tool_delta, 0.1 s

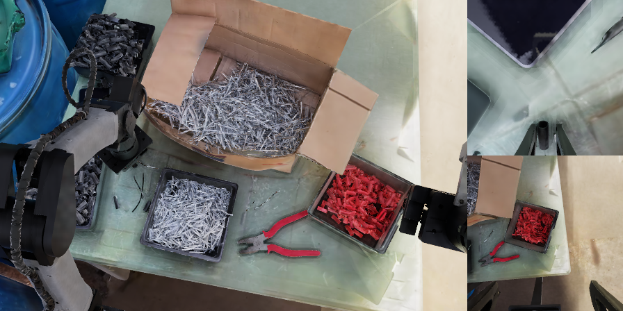R 290 581 156, 11 89 43, 97 0 -25, 93. L -231 882 361, -10 99 10, 68 0 73, 22. Camera 896, 0 92 39, 100 0 0

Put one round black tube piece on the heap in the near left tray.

R500500500 L498496503500501500495
